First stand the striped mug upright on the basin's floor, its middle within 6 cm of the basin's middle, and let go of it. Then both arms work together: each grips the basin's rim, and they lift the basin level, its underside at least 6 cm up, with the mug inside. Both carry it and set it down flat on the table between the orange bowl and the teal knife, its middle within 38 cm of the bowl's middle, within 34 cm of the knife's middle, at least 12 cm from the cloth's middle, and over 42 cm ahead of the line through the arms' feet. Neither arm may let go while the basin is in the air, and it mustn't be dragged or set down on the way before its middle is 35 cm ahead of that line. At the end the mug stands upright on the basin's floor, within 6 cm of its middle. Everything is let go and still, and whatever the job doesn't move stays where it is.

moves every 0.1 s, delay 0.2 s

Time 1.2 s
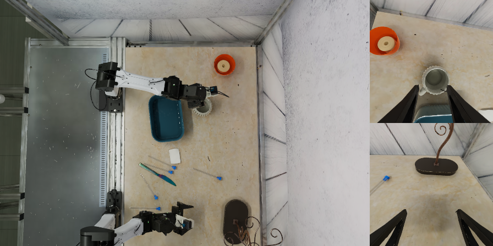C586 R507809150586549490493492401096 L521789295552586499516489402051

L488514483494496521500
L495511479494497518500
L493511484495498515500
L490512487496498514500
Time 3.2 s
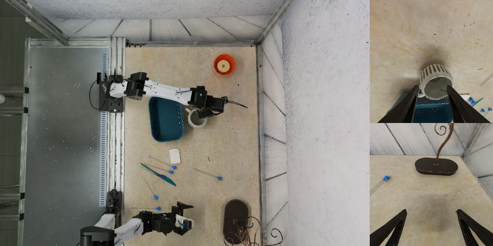C586 R507809150586549490493492401096 L522800282514598489529485405051

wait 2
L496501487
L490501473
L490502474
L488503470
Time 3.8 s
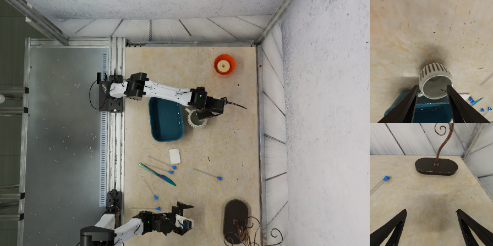C586 R507809150586549490493492401096 L521800280513598488529485405051

L488502471
L492499481500497498500
L497507487500497497500
L502512492501498496500
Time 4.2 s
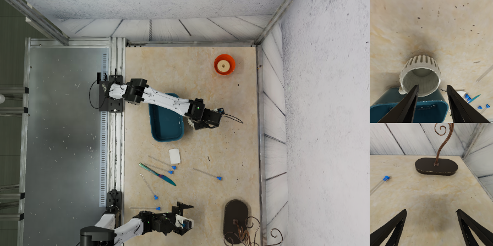C586 R507809150586549490493492401096 L516803269510599487527485405051

L503517494501498497500
L506515497501498496500
L507515498501499496500
L506517500502499497500
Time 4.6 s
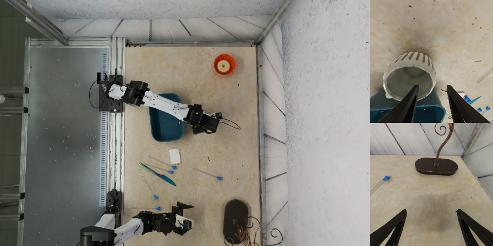C586 R507809150586549490493492401096 L515807265510599487528485405051

L505516502
L504516502
L503516502
L502516502
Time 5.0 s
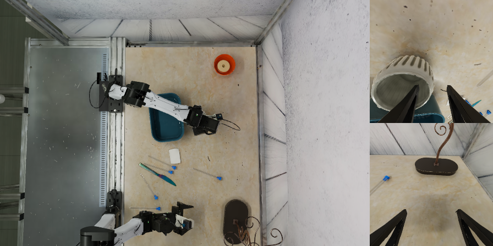C586 R507809150586549490493492401096 L517810264513598486529483406051

L502516502
L501513502
L501510503
L500507503
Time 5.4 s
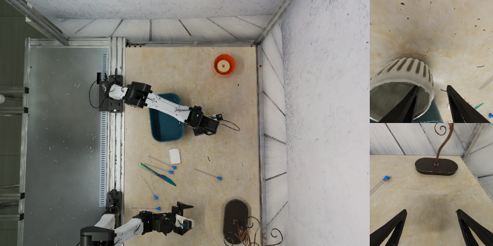C586 R507809150586549490493492401096 L517813263513598486529483406051

L500507504
L499507504
L499507504
L499505503
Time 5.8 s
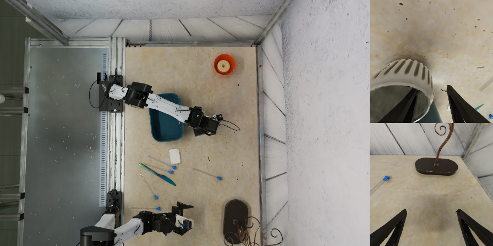C586 R507809150586549490493492401096 L518814263513598486529483406051

L500503502
hold
hold
hold
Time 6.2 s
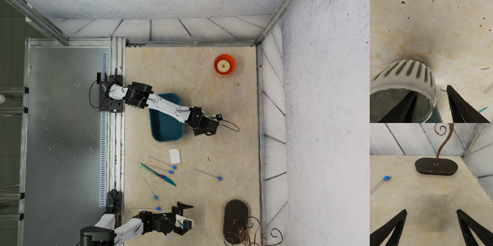C586 R507809150586549490493492401096 L517815264513598488529485405051

hold
hold
L500500500499500501460
L500500500499500501460
L500499500499500501467
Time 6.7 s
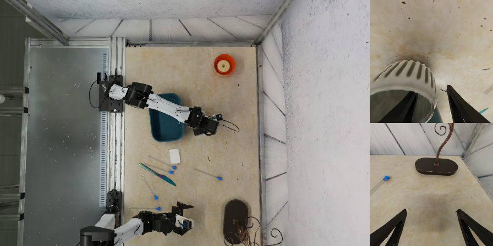C586 R507809150586549490493492401096 L517815264514598489529485405042

L500499500500500501486
L499500501500500501487
L500499501500500500487
hold
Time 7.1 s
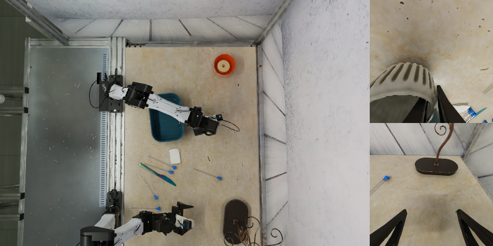C586 R507809150586549490493492401096 L518816263514598488529484406014

hold
L499488501
L499478501
L499457500500502500490
L500436499500503498490
L488429498499505497490
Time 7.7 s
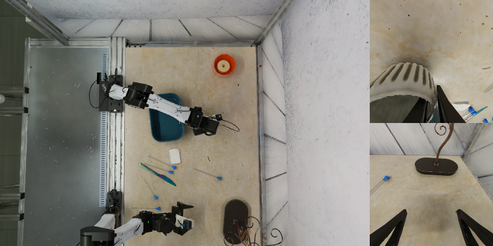C586 R507809150586549490493492401096 L516814264511599489529486405014

L469434499499506497490
L451455502500507500490
L444463501499507498490
L450469498498506495490
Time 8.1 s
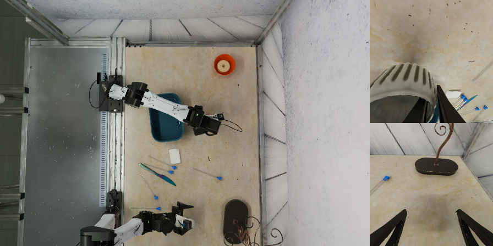C586 R507809150586549490493492401096 L514801264510599489527487405014

L456474497497505493490
L463478496496505492490
L468480496496504491490
L479480496495502491490
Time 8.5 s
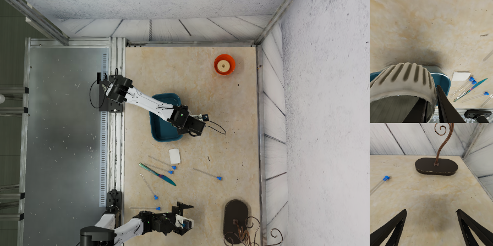C586 R507809150586549490493492401096 L495798265504600491522490403014

L484480496495501491490
L487481496495501491490
L486483496496501492490
L486482496496501492490
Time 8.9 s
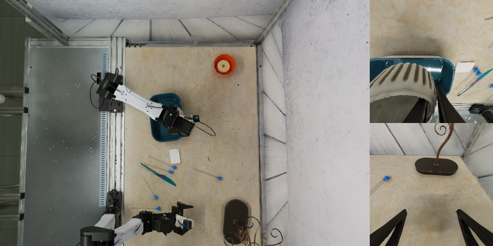C586 R507809150586549490493492401096 L486797264505599490518489402014

L490482496496500492490
L492483497496500492490
L494484498497500493490
L494484498497500493490
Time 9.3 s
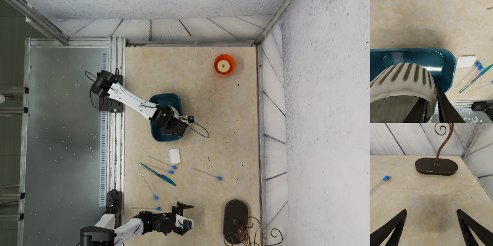C586 R507809150586549490493492401096 L481797264505599489516489402014

L494484498497500493490
L494484499497500493490
L497484499497499493490
L500485500497499493490
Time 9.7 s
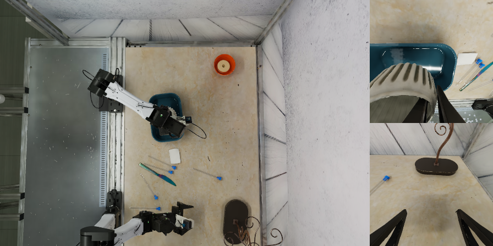C586 R507809150586549490493492401096 L478797264505599489515489402014

L502485500497499493490
L502485500497499493490
L503485499497499493490
L503485499497499493490
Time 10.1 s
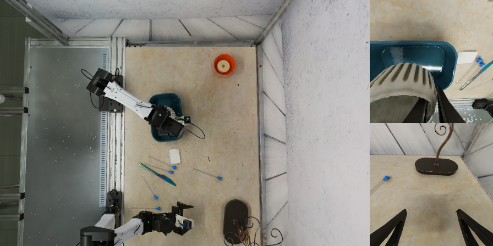C586 R507809150586549490493492401096 L477797264505599489515488402014

L503486499497499493490
L502491499498500495490
L502497500
hold
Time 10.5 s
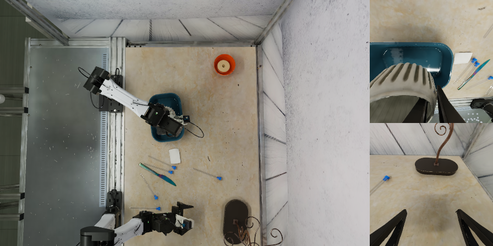C586 R507809150586549490493492401096 L477793263510599487515485402014

L501502499
L501502500
hold
hold
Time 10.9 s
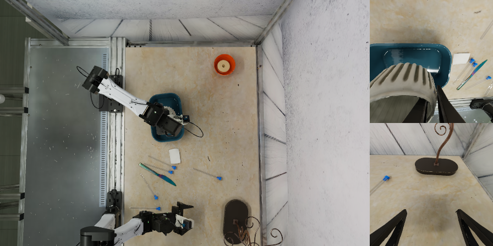C586 R507809150586549490493492401096 L477792263512598486515484402014

L500515499
L500530499501501501490
L500538499
L503535497
L506529495
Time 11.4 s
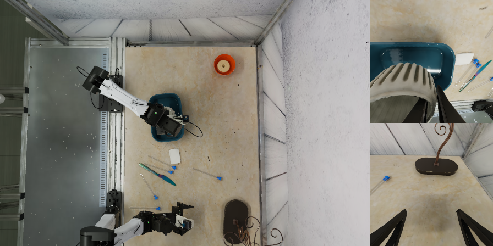C586 R507809150586549490493492401096 L476798264511599487515485402014

L507519495
L506516496
L505515497
L503517498
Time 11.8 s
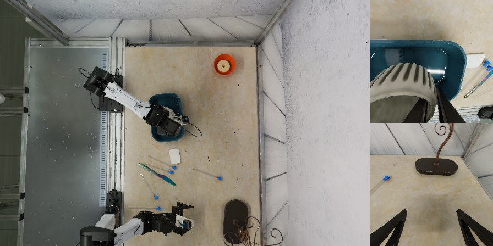C586 R507809150586549490493492401096 L476806264511599487515485402013

L502517499
L502515499
L502513498
L502513499
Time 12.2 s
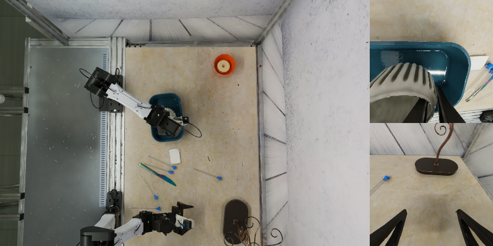C586 R507809150586549490493492401096 L477809263512598486515485402013

L501514499
L500511500
L500508500
L501506500
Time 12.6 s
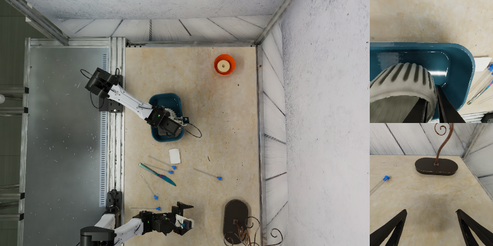C586 R507809150586549490493492401096 L477812263512598486515484402013

L501505500
L500505500
L499505500
L500502500
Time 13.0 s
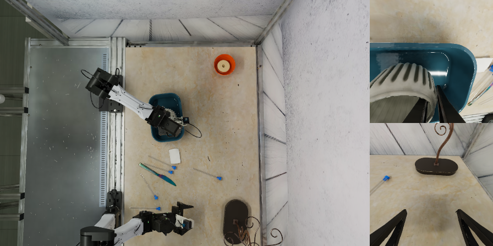C586 R507809150586549490493492401096 L477813263512598486515484402013

hold
hold
hold
hold
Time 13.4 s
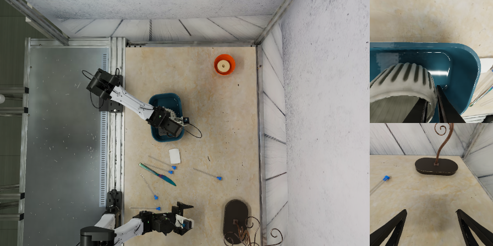C586 R507809150586549490493492401096 L477814263511598487515485402013

R495495513501499503460 L500500500500501500523
R491490526502498505460 L500500500500501500523
R487485537503498507460 L499494501499501500519
R487481540503499508479 L498488501
R485485536503501510487 L497482502
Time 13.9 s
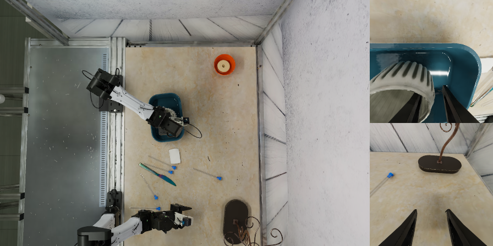C586 R505808155585552493496492400053 L477814263511599487514486402035

R487494521502503509500 L497482501
R484498520501503510500 L495476503
R483497523501503511500 L493472505499499499500
R483490534502502510500 L492468507
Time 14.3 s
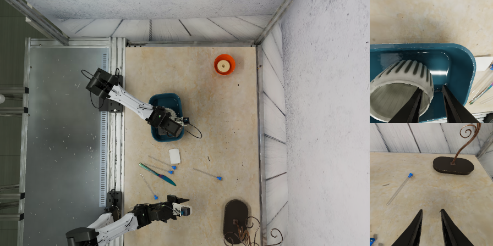C586 R502803168582557499502495400036 L477811264511599487513486402035

R489488523502503506500 L493474506
R487492521502504507500 L492480514499499499500
R484495523502503509500 L491485521500499499500
R483492534502502509500 L490485527500499498500
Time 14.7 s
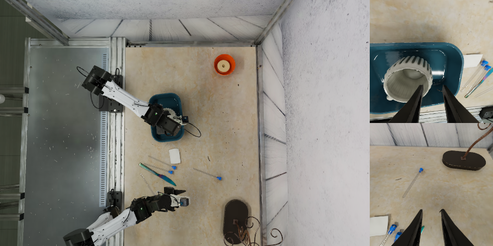C586 R498801179577564502505497400036 L477804264514598486512485402035

R488493524501502507500 L490491522
R487498521501503508500 L489497524500499499500
R485502523500503510500 L489502526
R483500534500502510500 L489502532500499499500
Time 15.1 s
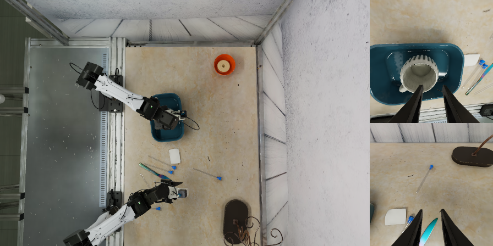C586 R494798189572569506507501400036 L476799270518597486512484402035

R487499525500502507500 L493499522
R487501522500503507500 L493499520499500497500
R486503523500503508500 L493500521
R484501534500502509500 L492501528499500497500
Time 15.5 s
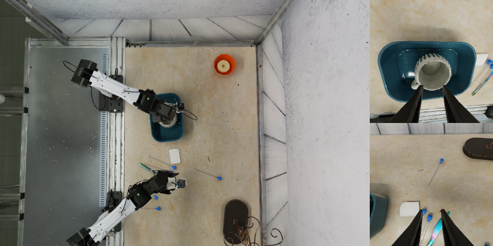C586 R490798200566574509510503401036 L474799278520597487514485402035

R488500525500502507500 L494500520
R488501522500503507500 L494500518498501497500
R486504524500502508500 L494501519498501497500
R483505535501501509500 L493502525497500497500
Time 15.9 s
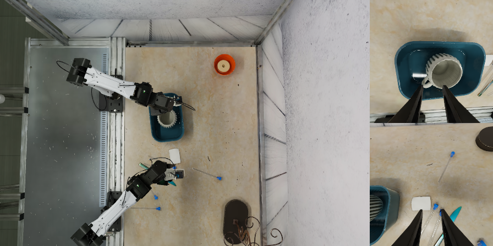C586 R486798210560579511511506401036 L472799286523597489514485402035

R486504526500501507500 L494501517497501498500
R486505525501501508500 L494502515497502497500
R485506527501501509500 L494505515497502497500
R483507535501499510500 L493506520496501497500
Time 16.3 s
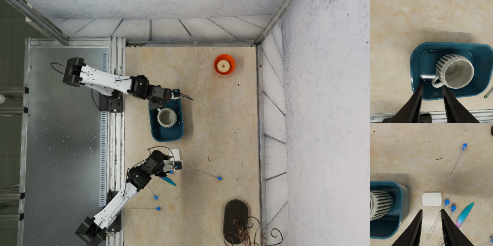C586 R483799220555582513512508401036 L471799294526596490515486402035

R485507528501499508500 L495503514496502497500
R486508521500500508500 L497504509496503497500
R488507516500501507500 L497505506496503497500
R489507518500501506500 L497506507496502497500
